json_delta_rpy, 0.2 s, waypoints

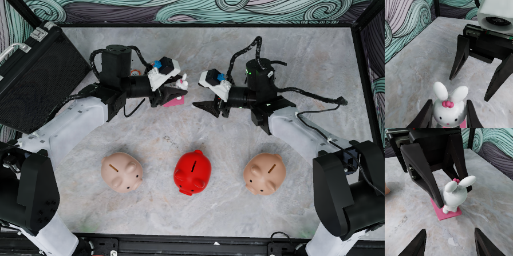R 434 -15 107, 23 91 -36, 97 -25 -1, 59. L 451 41 127, 29 -85 -43, -95 -32 1, 41. Camera 137 -17 758, 29 3 -96, 2 -100 -2

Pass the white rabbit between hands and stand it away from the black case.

{"right": {"position": {"x": 10.5, "y": 37.9, "z": -11.9}, "rotation": {"roll": 0.3, "pitch": -0.6, "yaw": -0.2}, "grip": 0.59}, "left": {"position": {"x": 0.7, "y": 0.1, "z": 2.2}, "rotation": {"roll": -0.1, "pitch": 0.1, "yaw": 0.1}, "grip": 0.35}}
